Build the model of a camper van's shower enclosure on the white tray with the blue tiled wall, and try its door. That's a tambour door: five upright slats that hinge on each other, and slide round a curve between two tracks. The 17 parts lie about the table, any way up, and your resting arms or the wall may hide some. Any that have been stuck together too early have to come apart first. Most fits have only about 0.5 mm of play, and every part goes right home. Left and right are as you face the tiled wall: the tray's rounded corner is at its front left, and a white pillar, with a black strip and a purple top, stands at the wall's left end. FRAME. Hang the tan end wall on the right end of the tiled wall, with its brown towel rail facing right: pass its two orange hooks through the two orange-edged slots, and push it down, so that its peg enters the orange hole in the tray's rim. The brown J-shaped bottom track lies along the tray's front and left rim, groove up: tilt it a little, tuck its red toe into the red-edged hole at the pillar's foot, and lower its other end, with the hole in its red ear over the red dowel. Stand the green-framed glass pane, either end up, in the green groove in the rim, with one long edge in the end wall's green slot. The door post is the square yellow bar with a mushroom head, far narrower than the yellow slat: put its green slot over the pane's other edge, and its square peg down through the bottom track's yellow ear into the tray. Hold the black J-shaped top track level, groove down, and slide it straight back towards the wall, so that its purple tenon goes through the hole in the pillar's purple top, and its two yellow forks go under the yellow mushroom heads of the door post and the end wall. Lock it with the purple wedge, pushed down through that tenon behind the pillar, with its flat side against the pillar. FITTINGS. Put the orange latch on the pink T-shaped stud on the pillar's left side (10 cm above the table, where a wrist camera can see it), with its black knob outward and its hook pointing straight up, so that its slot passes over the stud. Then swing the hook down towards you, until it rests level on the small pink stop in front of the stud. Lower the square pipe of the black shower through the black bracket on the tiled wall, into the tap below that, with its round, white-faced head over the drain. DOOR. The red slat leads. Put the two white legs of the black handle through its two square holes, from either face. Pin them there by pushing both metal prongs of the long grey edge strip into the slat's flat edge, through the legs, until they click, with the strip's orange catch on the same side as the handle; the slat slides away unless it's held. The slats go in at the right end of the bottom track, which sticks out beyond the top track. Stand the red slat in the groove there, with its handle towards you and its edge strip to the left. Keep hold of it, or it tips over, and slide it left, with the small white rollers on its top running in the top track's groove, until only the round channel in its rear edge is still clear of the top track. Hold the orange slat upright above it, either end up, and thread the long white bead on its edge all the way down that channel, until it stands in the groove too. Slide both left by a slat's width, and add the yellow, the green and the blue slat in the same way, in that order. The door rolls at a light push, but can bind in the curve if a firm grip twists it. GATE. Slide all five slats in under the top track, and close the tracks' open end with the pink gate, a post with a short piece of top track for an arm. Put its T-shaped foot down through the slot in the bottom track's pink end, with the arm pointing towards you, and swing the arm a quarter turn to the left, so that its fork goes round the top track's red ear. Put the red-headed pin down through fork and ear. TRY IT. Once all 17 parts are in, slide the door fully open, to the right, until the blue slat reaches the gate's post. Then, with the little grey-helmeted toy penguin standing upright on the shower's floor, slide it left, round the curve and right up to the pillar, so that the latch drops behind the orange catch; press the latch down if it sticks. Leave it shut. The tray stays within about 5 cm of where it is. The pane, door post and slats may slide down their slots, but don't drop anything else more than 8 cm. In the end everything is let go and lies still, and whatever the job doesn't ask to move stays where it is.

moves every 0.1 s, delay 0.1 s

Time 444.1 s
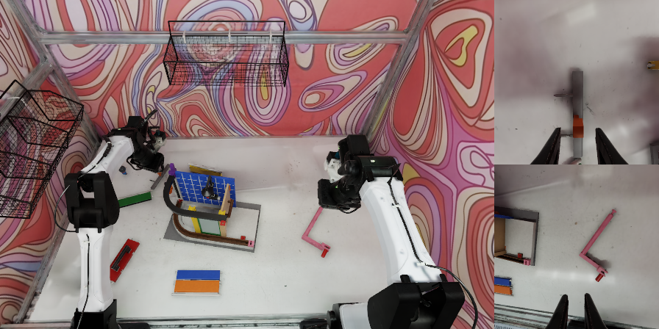C551 R553661348485594532599516497014 L415704411511595530593501464032

L499524498497499502500
L499524497496499502500
L499523496496499501500
L498522495496499501468
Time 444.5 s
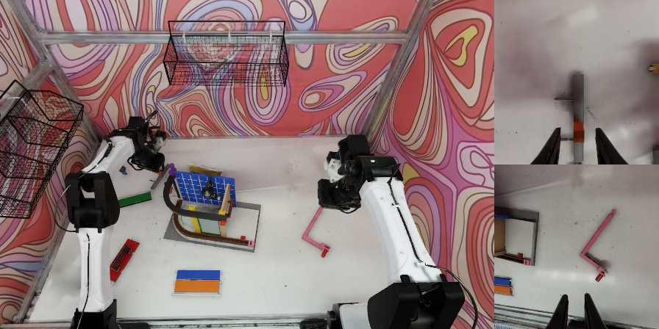C551 R553661348485594532599516497014 L415705412510595531593501464022

L498522495495499501468
L498521494495499501488
L498520495495499501500
L498520495495499501500
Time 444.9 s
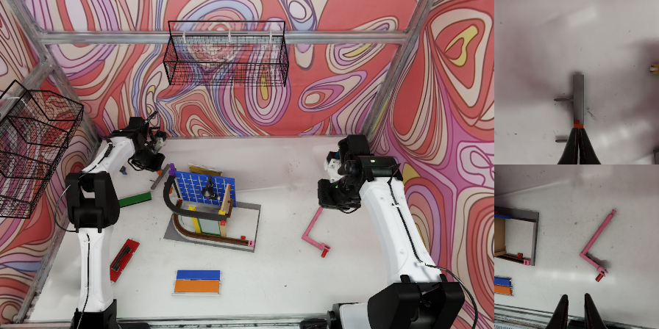C551 R553661348485594532599516497014 L415705412510595531593501464000

L498519495495499501500
L499519495495500501500
L499518495496500501500
L499518495496500501500
L499518495496500501500
L499518495496500501500
L499518495495500501500
L499518495495500501500
L499518495495500501500
L499518494495500501500
L499518494495500501500
L499518494495500501500
L499518494495500501500
L499518494495500501500
L497511492495500501500
L495505490495499501500
L495500489495499501500
L496495487495500501500
L497495487495500501532
L497495487495500501532
L497495488496500501521
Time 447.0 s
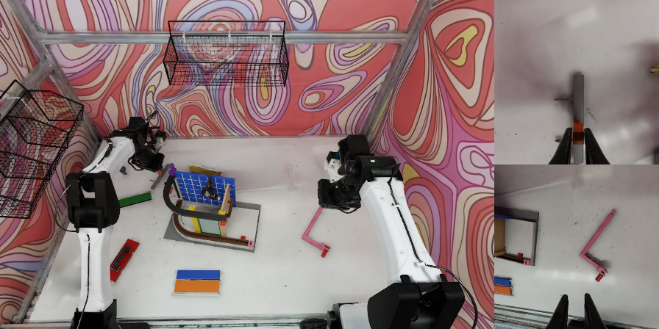C551 R553661348485594532599516497014 L414706410509596528593501464032

L498493493
L499492496
L499490499
L501493502
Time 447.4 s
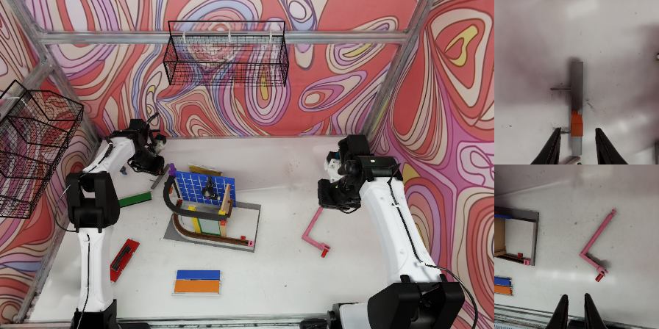C551 R553661348485594532599516497014 L414707409509596525593501465032

L503497504
L503497504
L503500505
L503502507
L503503508503501500500
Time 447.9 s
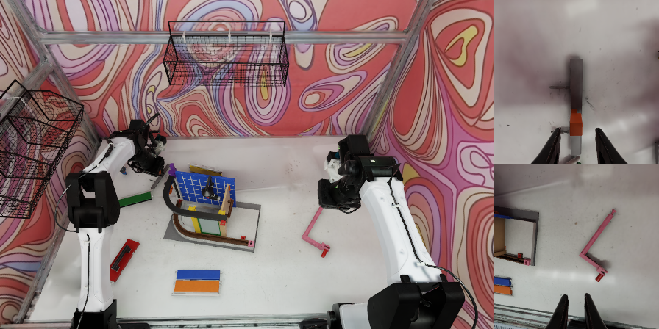C551 R553661348485594532599516497014 L414707408509597524593500465032

L503505508
L503508508
L503511508
L503510507
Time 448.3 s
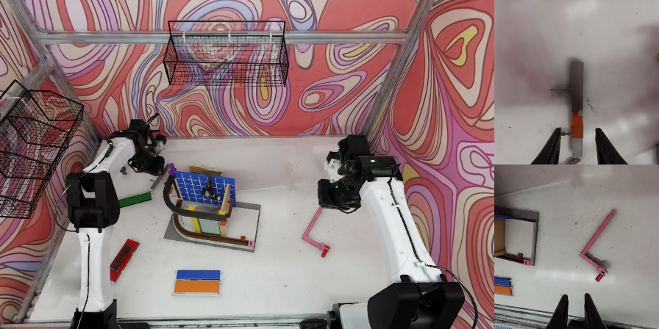C551 R553661348485594532599516497014 L414708409509596526593501465032

L503509506
L503507505
L502506505
L502505505
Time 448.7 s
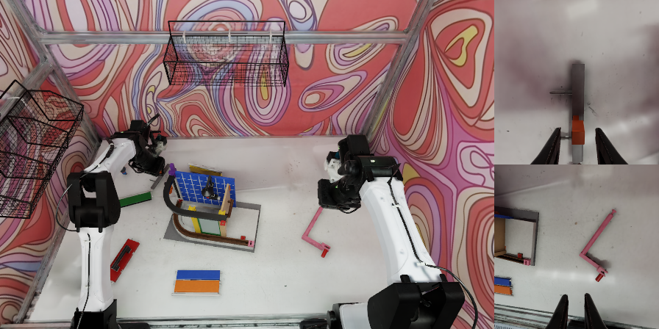C551 R553661348485594532599516497014 L414708409509596526593501465032

L502506505
L502505504
L501504502
L501501502
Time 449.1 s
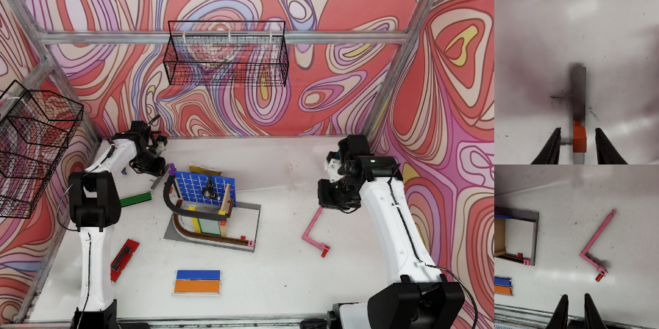C551 R553661348485594532599516497014 L414710410509596526594501465032

L501499501
hold
hold
hold
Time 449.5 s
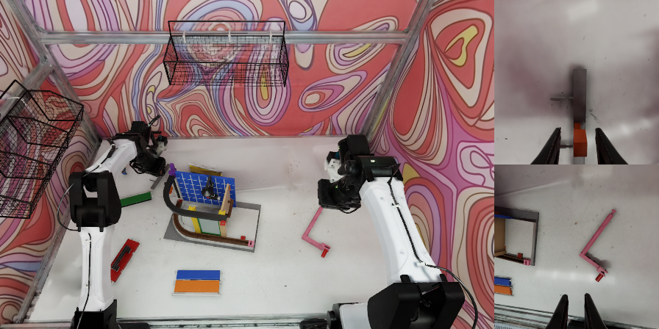C551 R553661348485594532599516497014 L414710411509596527593501464032

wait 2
L500499499500500500469
L500499500500500500469
L500499500500500500487
L500499499500500500490
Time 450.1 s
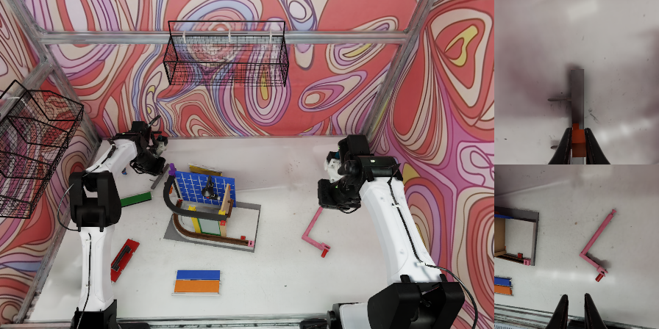C551 R553661348485594532599516497014 L414710411509596527593501464011

L500499500500500500490
L500499499500500500490
L500492498
L500486497
L500475493
L499465489
L499465490
L499467494
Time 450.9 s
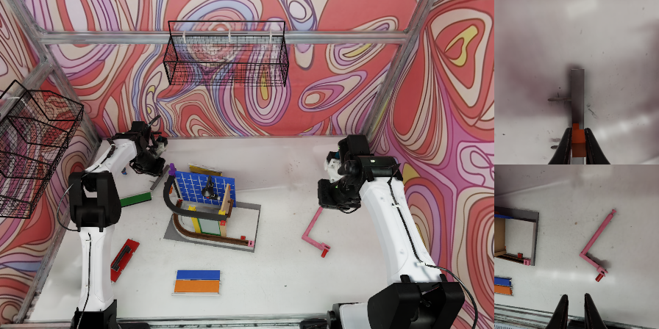C551 R553661348485594532599516497014 L414708408509597523593500464011

L500470499503500500490
L500474502504500500490
L499475503504500500490
L499475504505500500490
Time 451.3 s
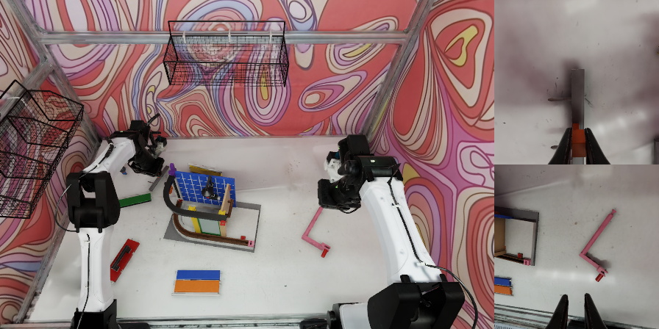C551 R553661348485594532599516497014 L415707407509597522593499464011

L500476505505500500490
L500481504504500500490
L500490503
hold
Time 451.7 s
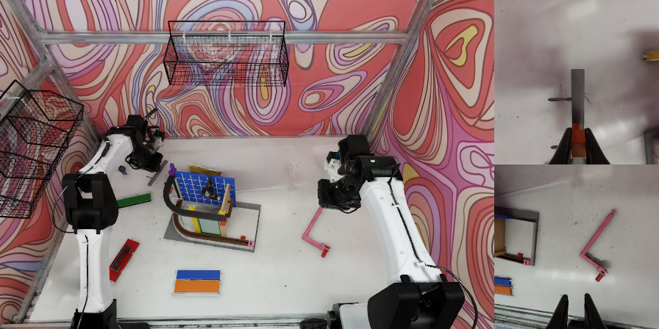C551 R553661348485594532599516497014 L415700409509596528593502464011

L500506498
L500507498
L500506499
L499506499
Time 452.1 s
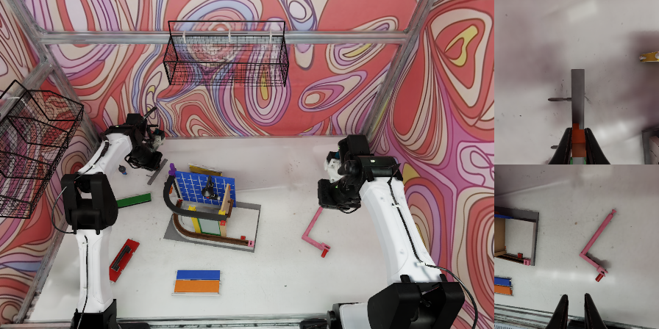C551 R553661348485594532599516497014 L415700408509596527593501464011

L500506499
L500506499
L500506499
L500506499
L500506499
L501499486499499499490
L503492473498499498490
L503487474
L504470477504498498490
L505465476506498497490
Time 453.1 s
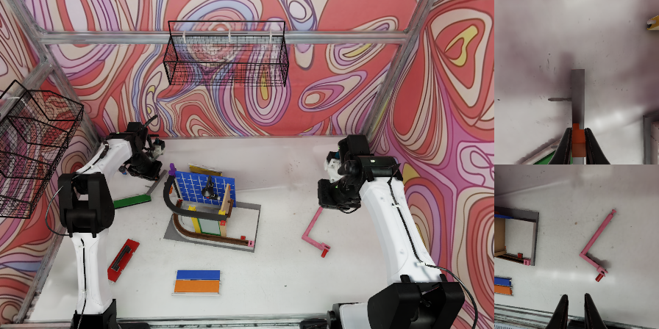C551 R553661348485594532599516497014 L415702398509597521594499465011

L506469465503498497490
L507473463503497497490
L507477463503497497490
L507479461503497497490
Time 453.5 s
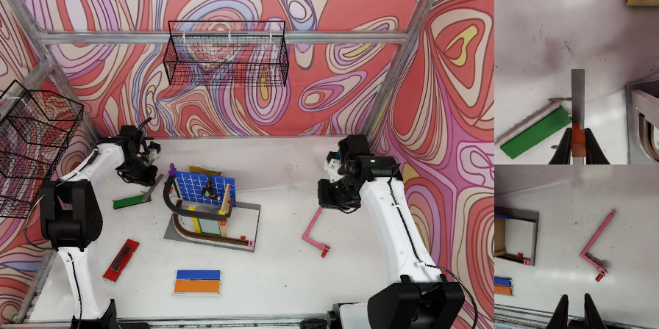C551 R553661348485594532599516497014 L415697385510598520594497467011

L506480462504497497490
L505481462506497497490
L505482462506496497490
L507487463506497498490
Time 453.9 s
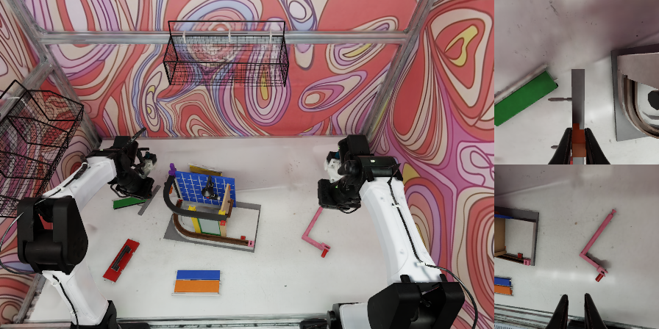C551 R553661348485594532599516497014 L417693368510597521595497469011

L508491464505497499490
L509496463504498500490
L505500463504496500490
L501502463504494500490
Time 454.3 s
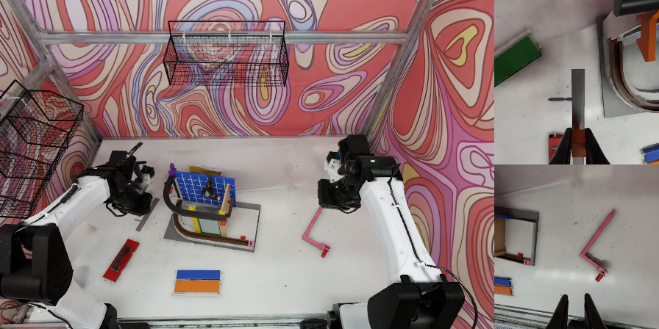C551 R553661348485594532599516497014 L419694354510597521595497470011

L499503463504492500490
L501504464504495501490
L503506464505500502490
L504507464505503503490
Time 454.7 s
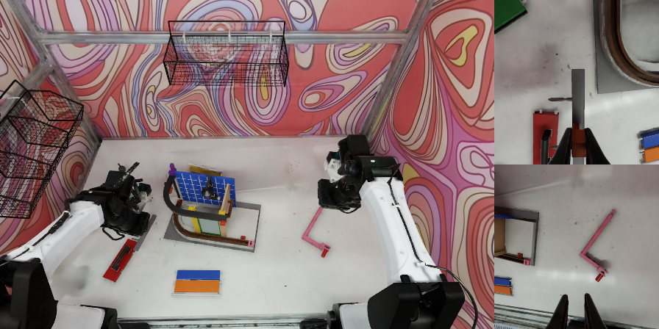C551 R553661348485594532599516497014 L420696341508597523596498473011

L502510464504504503490
L500512466504504503490
L498514469504504502490
L498510479504503502490
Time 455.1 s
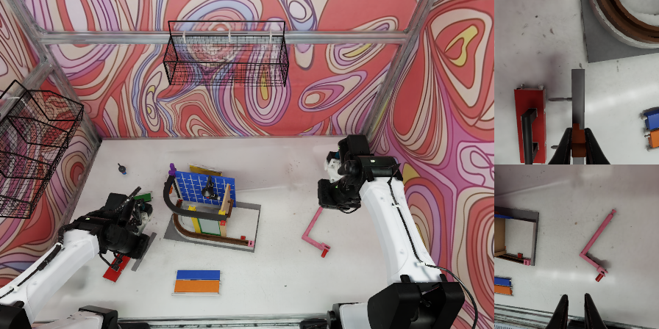C551 R553661348485594532599516497014 L421701328507597524594501467011

L496510486504502501490
L495510492503502501490
L494512492503502501490
L494510494503502501490
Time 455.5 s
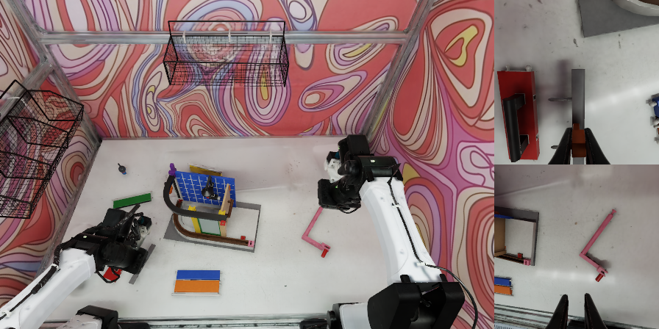C551 R553661348485594532599516497014 L420705322507597524594502465011

L494506497503501501490
L494504502503501501490
L494504505503501501490
L493505506503500500490
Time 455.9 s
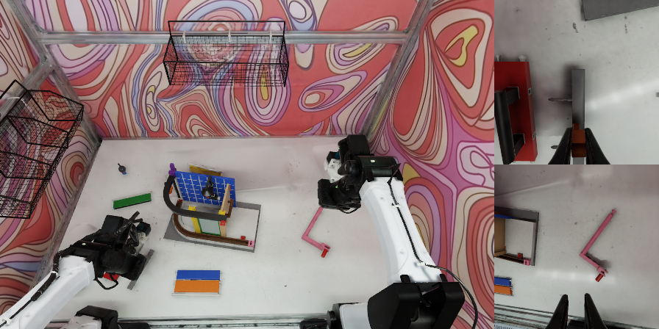C551 R553661348485594532599516497014 L418708320506597525593503465011

L493506506
L493506506
L495505505
L498502504
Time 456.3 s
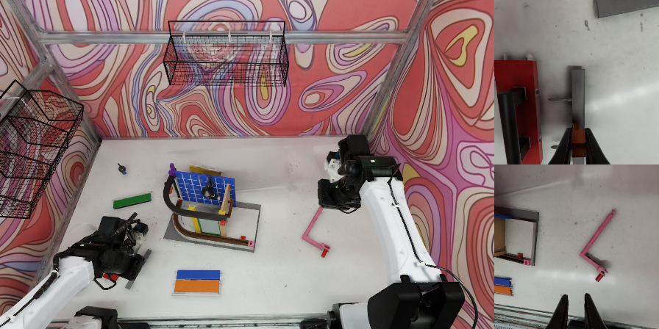C551 R553661348485594532599516497014 L416709321505597526594505466011

L500501504
L501500503
L501500502
L501500502
